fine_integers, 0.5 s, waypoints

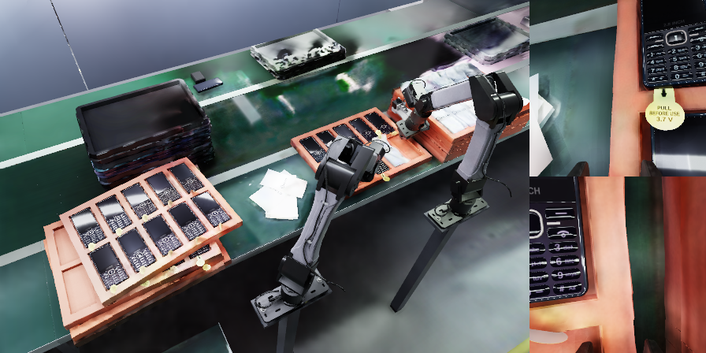R 349 -400 34, 34 -23 -91, -7 -97 22, 34. L 323 -13 41, 76 22 -61, 3 -95 -30, 33. Camera -359 584 1004, 59 -31 -75, -47 -88 0
34853,-40018,3409,28624,-479,5133,3379,32273,-1282,4129,-25781,1524,-12049,3282

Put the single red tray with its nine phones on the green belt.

34867,-40020,3395,28619,-481,5150,3446,32204,-1607,2313,-29078,-4,-12458,3343
